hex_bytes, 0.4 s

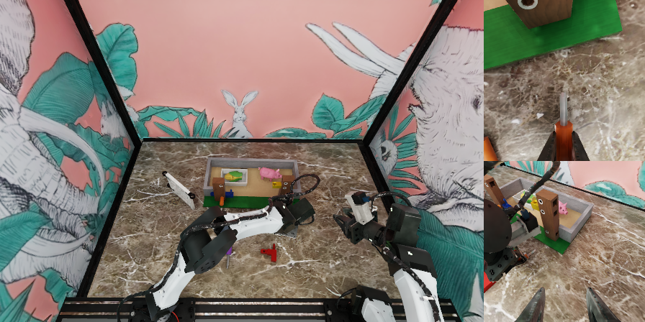R 320 692 349, -45 51 74, 86 0 52, 42. L 157 853 382, 13 92 36, 96 -2 -28, 15. Camera 884, 0 77 64, 100 -1 0

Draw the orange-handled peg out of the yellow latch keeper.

80080080080080080087D8088057FF7F97FD7FAFFF
